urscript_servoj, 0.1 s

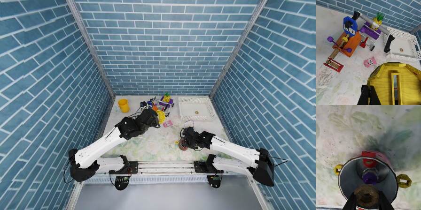R joints 51 60 39 -52 6 60, 143 -151 79, 25 16 -95, -14 -97 -20, 33. L joints -56 66 78 -56 -28 -53, 230 102 310, 74 -26 -62, -2 -93 37, 4. Camera -138 74 864, 65 -1 -76, -1 -100 1
servoj([0.8891, 1.0481, 0.6727, -0.9004, 0.1018, 1.0439]) # right
rq_move(163) # right
servoj([-0.9860, 1.1489, 1.3552, -0.9803, -0.4881, -0.9214]) # left
rq_move(244) # left

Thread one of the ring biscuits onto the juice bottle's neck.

servoj([0.8880, 1.0888, 0.6809, -0.8958, 0.1010, 1.0517]) # right
rq_move(192) # right
rq_move(255) # left
